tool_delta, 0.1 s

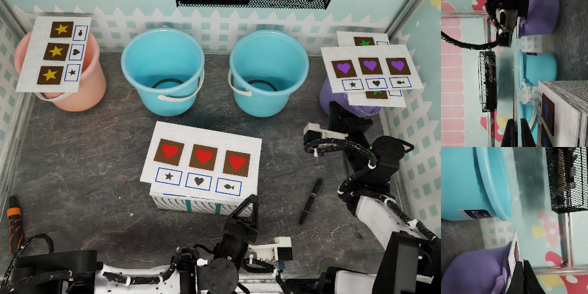R 308 658 415, -29 3 96, 13 -99 7, 0. L 98 669 178, 41 0 91, -1 100 0, 2. Camera 873, 4 91 42, 100 -5 0

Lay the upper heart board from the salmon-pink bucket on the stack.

R482515503497490491500 L510502499500499499498
